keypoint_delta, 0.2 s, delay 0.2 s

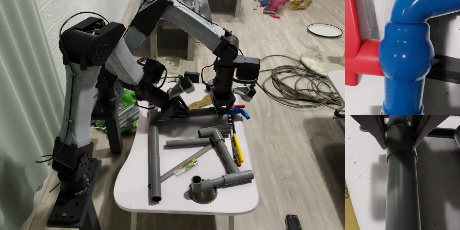R 51 626 771, 82 57 4, 4 0 -100, 27. L 163 625 779, -1 100 3, 14 3 -99, 33. Camera 653, 0 64 77, 100 0 0

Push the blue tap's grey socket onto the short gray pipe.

R497502498507493466503492520 L473496498504498533514500469
